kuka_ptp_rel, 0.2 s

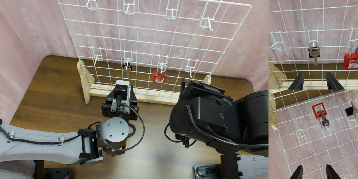R joints 79 60 72 -76 60 -97, 173 -153 319, 89 6 -46, 11 94 33, 41. L joints -79 85 34 45 -71 -3, 226 22 227, 99 -14 -2, -14 -99 -5, 40. Camera -83 -1 720, 52 -1 -85, -2 -100 0

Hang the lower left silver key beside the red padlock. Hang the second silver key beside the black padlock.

R: GRIP(40.8)
L: PTP_REL {A1 -0.60, A2 0.19, A3 -0.49, A4 1.23, A5 -0.85, A6 0.41}
L: GRIP(40.8)
